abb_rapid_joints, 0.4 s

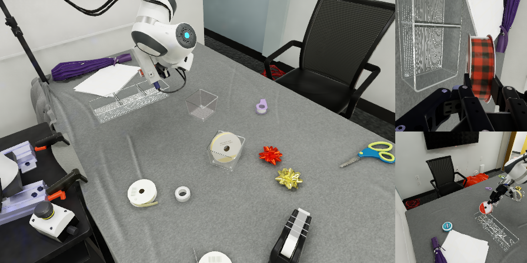R joints -15 36 12 -105 55 120 -46, 623 129 161, 1 79 -61, -1 61 79, 29. Camera 261 -722 632, 40 62 -68, 81 -58 -5
MoveAbsJ [-15.5,35.9,12.2,-104.9,55.3,120.0,-45.9], vmax, fine, tool0;
g_MoveTo 28.8;

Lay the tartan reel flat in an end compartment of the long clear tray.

MoveAbsJ [-15.4,36.1,12.5,-106.4,56.9,122.0,-45.5], vmax, fine, tool0;
g_MoveTo 0.4;
